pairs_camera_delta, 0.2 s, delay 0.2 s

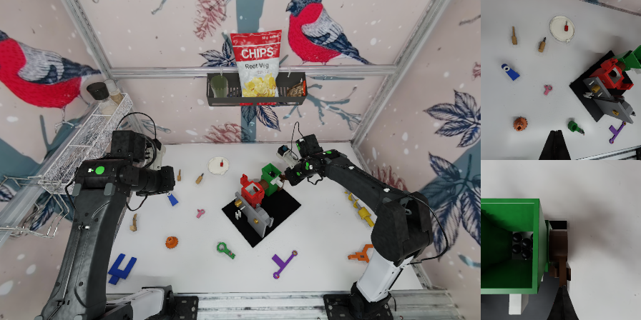R 193 64 821, -30 27 91, 78 -48 40, 0. L -208 68 599, 22 17 96, 97 -18 -19, 0. Camera 798, -1 -65 -76

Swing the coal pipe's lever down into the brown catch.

R: position x=+9 y=-13 z=-13 rotation rx=+0.0 ry=+0.0 rz=+0.9 grip=+13 | L: rotation rx=+0.0 ry=+0.1 rz=+0.0
